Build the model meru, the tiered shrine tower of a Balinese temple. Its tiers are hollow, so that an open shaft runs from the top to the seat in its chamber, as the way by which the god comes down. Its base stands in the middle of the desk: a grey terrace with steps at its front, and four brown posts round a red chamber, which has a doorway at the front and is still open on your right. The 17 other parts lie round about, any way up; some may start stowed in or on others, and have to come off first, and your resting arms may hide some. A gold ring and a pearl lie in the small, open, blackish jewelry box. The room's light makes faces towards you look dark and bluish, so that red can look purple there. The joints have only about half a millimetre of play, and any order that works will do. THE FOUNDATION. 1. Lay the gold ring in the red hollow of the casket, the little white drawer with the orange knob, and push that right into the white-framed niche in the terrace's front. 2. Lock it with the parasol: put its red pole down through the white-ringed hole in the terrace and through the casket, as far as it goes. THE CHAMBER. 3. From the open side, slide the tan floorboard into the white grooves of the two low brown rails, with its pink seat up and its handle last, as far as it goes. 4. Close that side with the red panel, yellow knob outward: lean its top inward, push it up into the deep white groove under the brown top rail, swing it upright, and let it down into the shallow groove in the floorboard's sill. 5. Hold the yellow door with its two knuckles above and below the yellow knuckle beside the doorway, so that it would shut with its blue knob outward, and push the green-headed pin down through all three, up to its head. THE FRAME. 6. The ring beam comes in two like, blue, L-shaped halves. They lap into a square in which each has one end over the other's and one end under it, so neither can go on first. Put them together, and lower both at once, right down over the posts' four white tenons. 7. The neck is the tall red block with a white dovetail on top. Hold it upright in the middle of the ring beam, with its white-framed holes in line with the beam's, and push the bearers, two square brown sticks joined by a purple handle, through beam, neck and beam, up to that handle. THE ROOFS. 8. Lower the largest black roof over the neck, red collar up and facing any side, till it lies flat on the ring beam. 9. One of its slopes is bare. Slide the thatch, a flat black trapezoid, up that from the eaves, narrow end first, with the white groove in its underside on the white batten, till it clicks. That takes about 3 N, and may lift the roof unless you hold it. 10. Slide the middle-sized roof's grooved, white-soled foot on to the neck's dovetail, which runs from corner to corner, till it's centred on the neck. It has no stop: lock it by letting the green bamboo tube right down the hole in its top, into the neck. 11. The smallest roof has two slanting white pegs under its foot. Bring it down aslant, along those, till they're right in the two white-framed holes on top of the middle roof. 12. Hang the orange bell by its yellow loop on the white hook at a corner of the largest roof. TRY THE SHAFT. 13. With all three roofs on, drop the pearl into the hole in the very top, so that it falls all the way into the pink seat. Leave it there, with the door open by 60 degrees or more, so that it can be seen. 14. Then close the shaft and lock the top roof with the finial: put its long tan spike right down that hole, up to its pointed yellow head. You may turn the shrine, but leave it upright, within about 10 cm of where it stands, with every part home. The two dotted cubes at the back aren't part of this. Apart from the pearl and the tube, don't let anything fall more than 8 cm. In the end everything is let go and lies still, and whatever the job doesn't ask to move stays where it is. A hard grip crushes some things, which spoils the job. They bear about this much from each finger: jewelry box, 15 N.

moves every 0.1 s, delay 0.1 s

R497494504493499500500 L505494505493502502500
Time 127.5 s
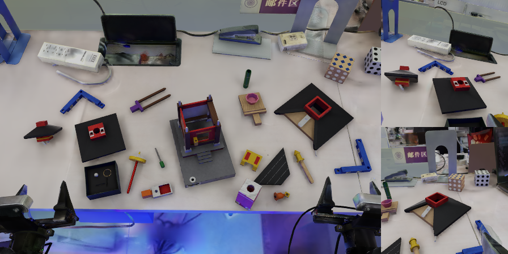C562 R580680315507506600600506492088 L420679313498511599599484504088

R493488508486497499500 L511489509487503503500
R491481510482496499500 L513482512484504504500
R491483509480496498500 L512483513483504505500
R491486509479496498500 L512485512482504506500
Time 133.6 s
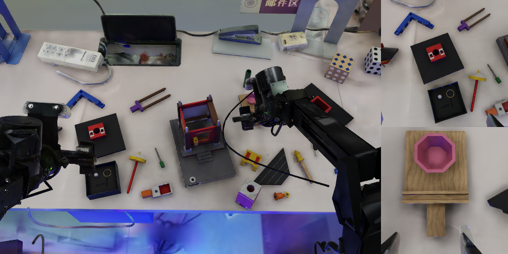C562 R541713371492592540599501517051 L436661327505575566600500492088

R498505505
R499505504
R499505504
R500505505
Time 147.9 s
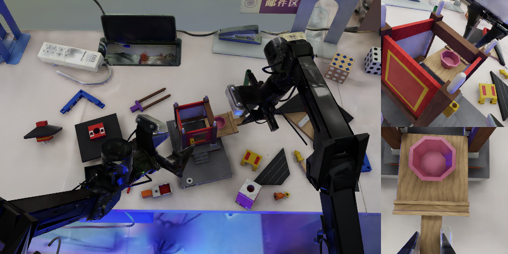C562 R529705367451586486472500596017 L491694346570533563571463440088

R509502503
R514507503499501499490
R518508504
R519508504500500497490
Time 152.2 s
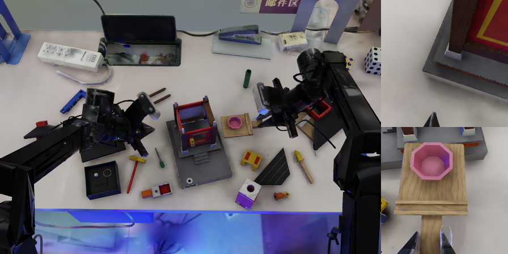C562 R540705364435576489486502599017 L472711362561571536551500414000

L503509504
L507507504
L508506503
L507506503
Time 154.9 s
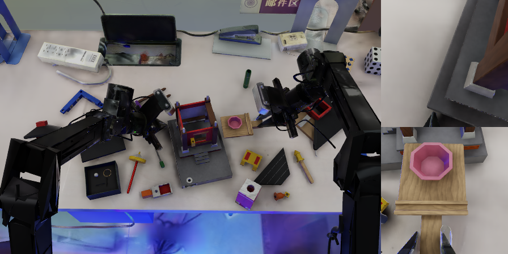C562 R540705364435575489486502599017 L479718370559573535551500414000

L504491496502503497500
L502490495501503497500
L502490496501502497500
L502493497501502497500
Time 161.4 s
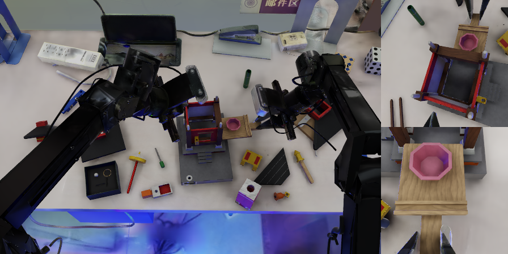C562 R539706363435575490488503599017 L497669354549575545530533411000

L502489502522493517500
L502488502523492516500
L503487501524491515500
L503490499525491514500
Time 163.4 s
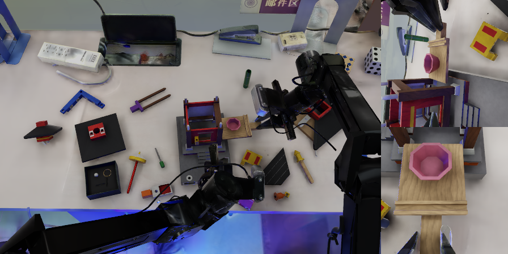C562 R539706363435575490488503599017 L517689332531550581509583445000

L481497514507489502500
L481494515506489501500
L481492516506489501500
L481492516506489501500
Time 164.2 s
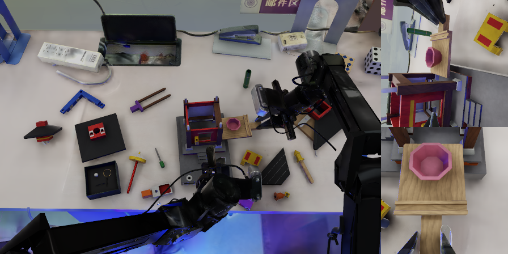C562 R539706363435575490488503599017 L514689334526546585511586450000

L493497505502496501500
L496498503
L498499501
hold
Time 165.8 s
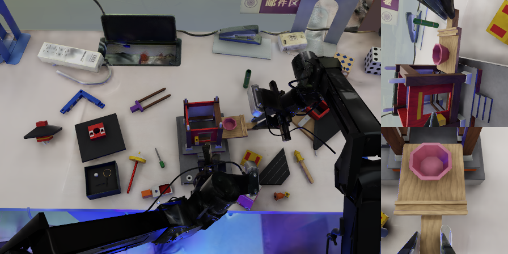C562 R536705363435576492491502600017 L512689335523545586512587451000

R498499499
R498499499
R499499500
R499499500
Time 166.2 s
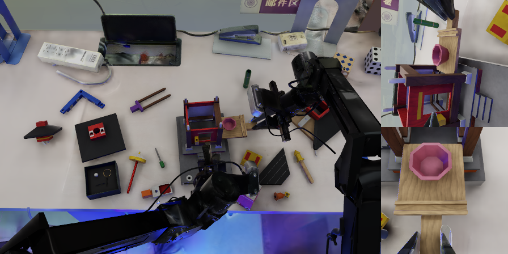C562 R536705363434575492491502600017 L512689335523545586512587451000

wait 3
R498499500
R496499500
R495499500
R494499500
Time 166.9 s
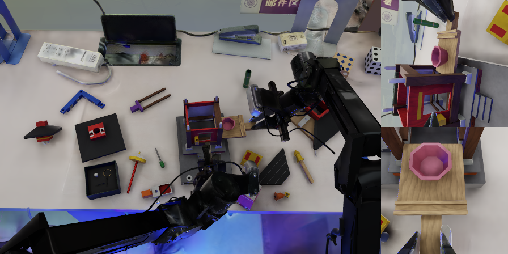C562 R535705362434575492491503600017 L512689335523545586512587451000

R494499500
R494500500
R494500500
R494500500
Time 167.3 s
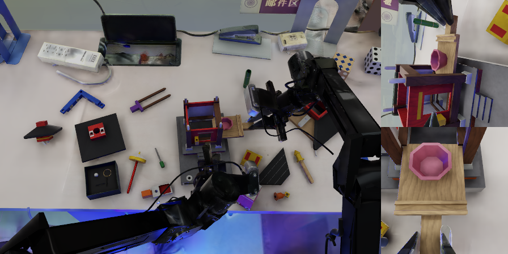C562 R534705362434575492492503600017 L512689335523545586512587451000

R495500500
R495500500
R494500500
R495500500
R495500500
R495500500
R495500500
R496500500
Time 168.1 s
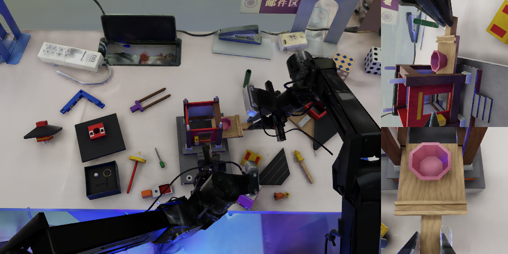C562 R531705363434575493490502600017 L512689335523545586512587451000

R505500500
R507500499
R505500500
R503501500
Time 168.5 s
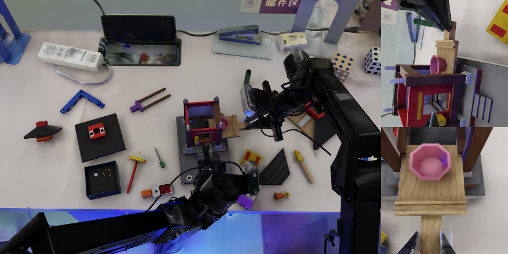C562 R532705362434574492492502600017 L512689335523545586512587451000

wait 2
R495501499
R488501499
R484501498
R482501498500500500490
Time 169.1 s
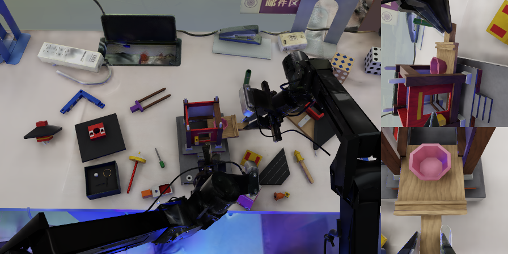C562 R529705362433574492491502600017 L512689335523545586512587451000

R484500498
R485500498
R489500499500501500490
R491500499
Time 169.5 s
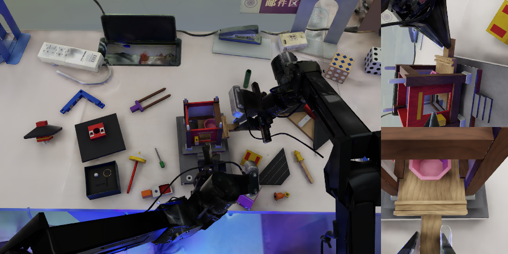C562 R524705362433574492491503600017 L512689335523545586512587451000

R491500499
R489500499
R489500499
R492500499
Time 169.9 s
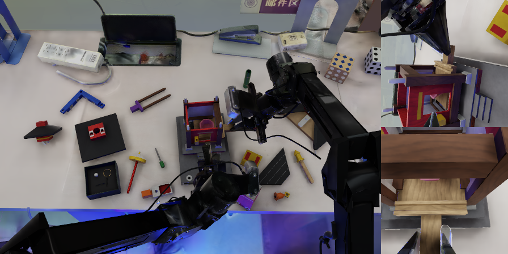C562 R521705361432573492491503600017 L512689335523545586512587451000

R495500499
R494500499
R492500499
R493500499
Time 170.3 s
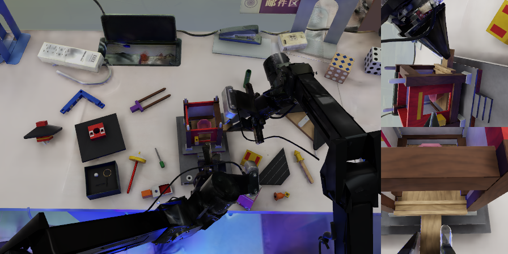C562 R519705361432573492492503600017 L512689335523545586512587451000

R496500500
R497500500
R497500500
R497500500
R497500500
R498500500
R498500500
R498500500
R498500500
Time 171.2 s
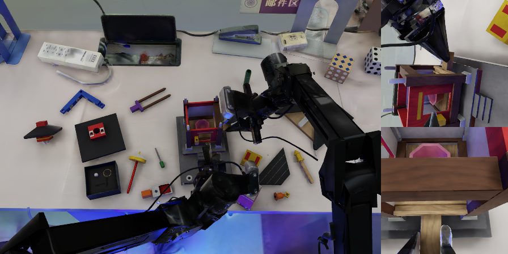C562 R519705361433574493492503600017 L512689335523545586512587451000

R498500500
R498500500
R498500500
R498500500500500501514
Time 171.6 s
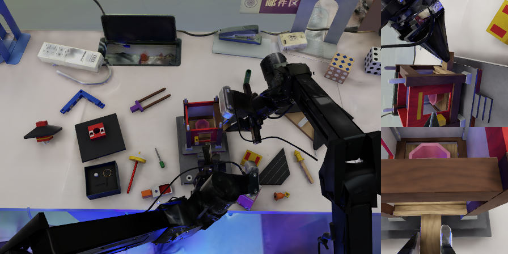C562 R519705361433574493492503600017 L512689335523545586512587451000

R498500500500500501510
R499499500501499501506
R508502501
R508502501
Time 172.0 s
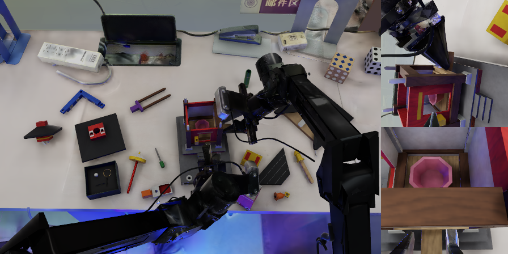C562 R517705361432573493492502600027 L512689335523545586512587451000

R506501500
R503501500
hold
hold
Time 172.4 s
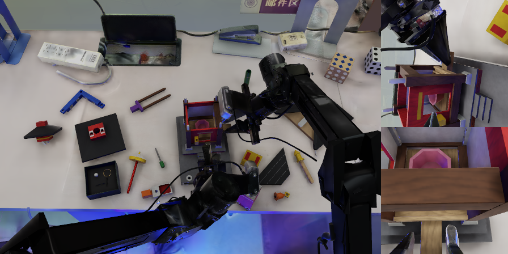C562 R518705361432573493492503600027 L512689335523545586512587451000

hold
R510491501 L489490500499498498500
R519482502 L480480501497496495500
R520479501502498498500 L471479506495494492500
R515482497503496497500 L468488509494493492500
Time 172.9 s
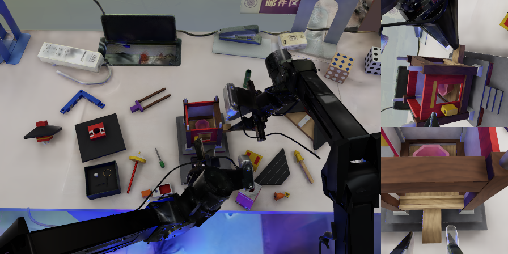C562 R523700362433574493492502600027 L506681336521545587520585451000

R511484494503494496500 L466493511493493492500
R507490496502496497500 L480498506495497495500
R505497495504494495505 L480497505495497494500
R504503494505491493505 L474497505494495492500
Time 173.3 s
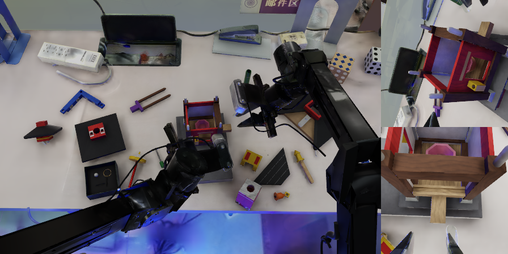C562 R526697360437577491485499599028 L496678340519549585531579448000

R504503492506489492500 L466493508494493490500
R504503491506488492511 L465494506494493490500
R505503492506487492510 L466496503493493490500
R504503492506488493505 L469497502493494490500
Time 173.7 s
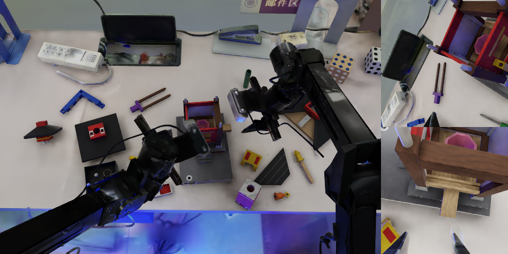C562 R528698357447584489470494595040 L481674343516552584548571448000

R505504492506488493510 L468497500494493490500
R505504492506487492510 L466497499494493489500
R505504493505488493505 L470497498494494490500
R505504492504487493509 L471498496494494489500
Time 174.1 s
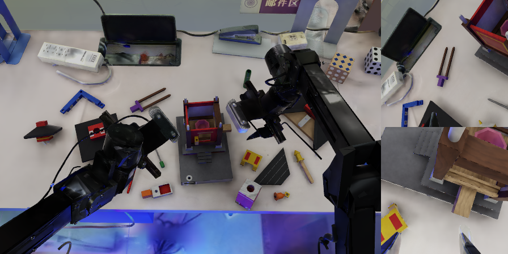C562 R529699355456589487455491589050 L468671344514554583562560450000

R507503492505486492509 L469499493494493488500
R506503493504488493505 L473499494495493490500
R506502492504487493510 L474499492495493489500
R508503491504486492510 L471500489495493488500
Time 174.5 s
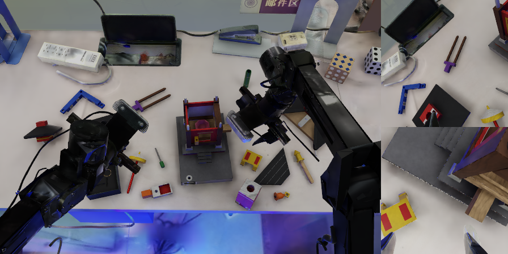C562 R531701352465593486441490580062 L456668342513556582575548455000

R506503493503488493505 L476500491496494490500
R507503493503487493500 L477500489496494489500
R508503492503485492500 L473501485495492487500
R507502493502488493500 L480501488496494490500
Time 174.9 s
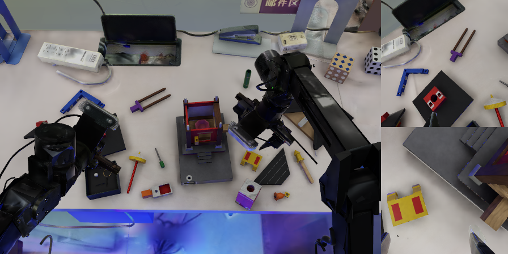C562 R533702350476596485427493568067 L444666338512557581586535463000

R507503493502486493500 L482501486496494489500
R509504492503484492500 L478502483495493487500
R507503493502488493500 L483502486496494489500
R504507496502492495500 L488504487497495490500
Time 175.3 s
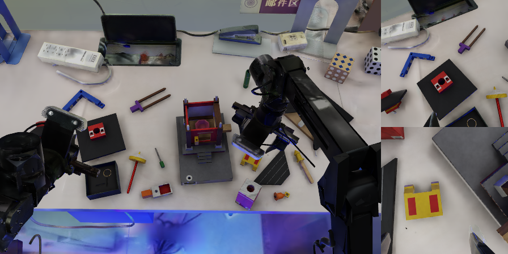C562 R536703347487598484416497555067 L436665333511557581594521472000

R503512496501494496500 L489504486497495490500
R503513497501494497500 L488502487497495491500
R502510498501496498500 L492503489497497492500
R502504500501498498500 L495505491497498493500
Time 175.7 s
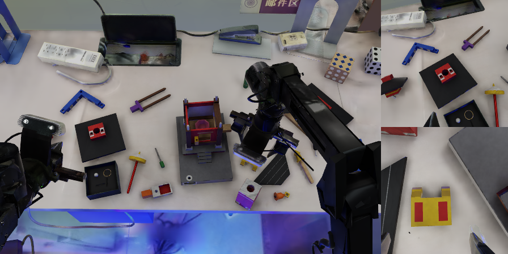C562 R536707345491598484413500549067 L430664329511557581597511479000

L497504492498498494500
L498504493498499495500
L498503494498499496500
L498504494498499496500
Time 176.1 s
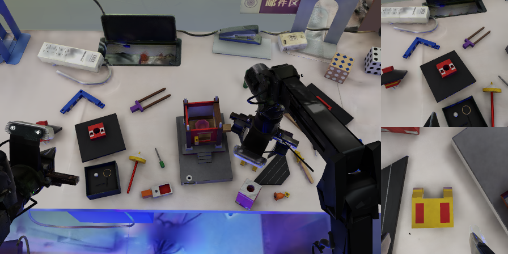C562 R537707345492598484413500549067 L428664326511557581598505483000

L497504494499499495500
L498504495499499496500
L501503497498500497500
L503504499
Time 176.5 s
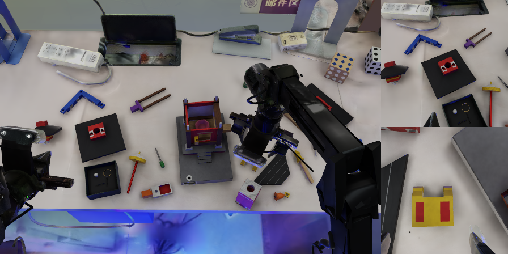C562 R537707346492598484412501548067 L427664324511557581599501486000

L503503500
L503502500
L503502500
L502501500
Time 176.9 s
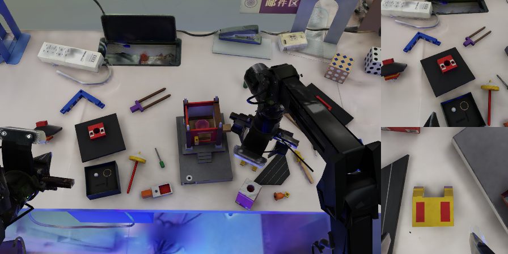C562 R537707345492598484412501548067 L427665324512558581599500486000

hold
hold
hold
hold
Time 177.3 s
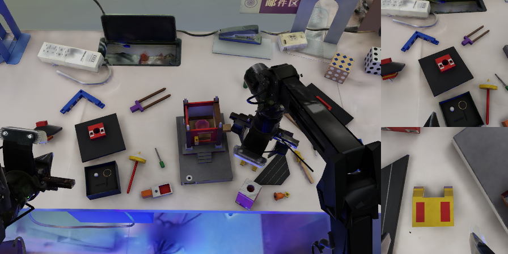C562 R537707345492598484412501548067 L427665324513558580599499485000

R499507498
R498512497500499501500
R498512498
R497509500
R497508500
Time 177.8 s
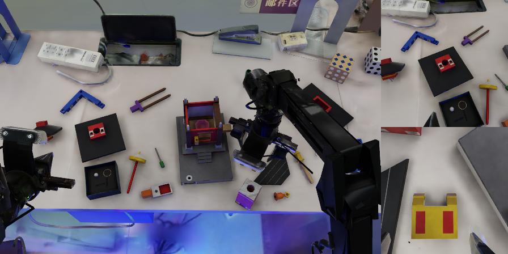C562 R537711344492598484412501547067 L427665324513558580599499485000

R497508500
R498507500
R498507500
R498508499
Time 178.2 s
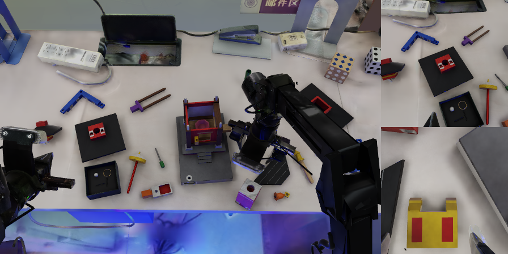C562 R536714344492598484412501547067 L427665324513558580599499485000

R498506499
R498504500
R498502500
R498502500500501501465
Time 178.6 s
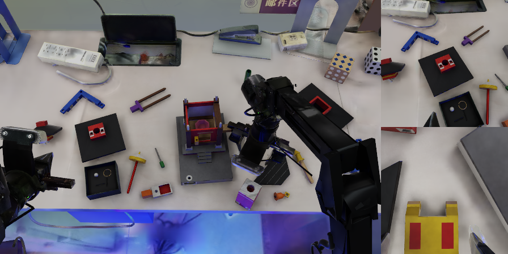C562 R536715344492598485412500547067 L427665324513558580599499485000

R499502499500501501465
R499501500500501501478
R499500500500501500490
R499501499500501500490
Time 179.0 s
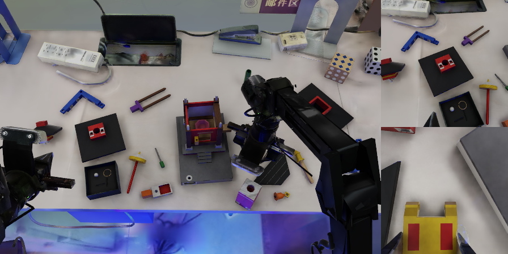C562 R536715344492598485412500547043 L427665324513558580599499485000

R499500500500500500490
hold
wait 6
L506491504503502499500
L511481508506504498500
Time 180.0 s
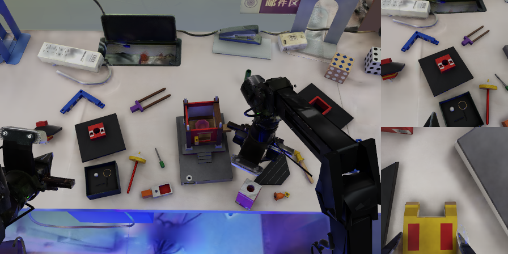C562 R536715344492599485412500548043 L427664324513558581599499485000

L519481518510507496500
L525485526513508495500
L523491525511507495500
L525491523512507494514
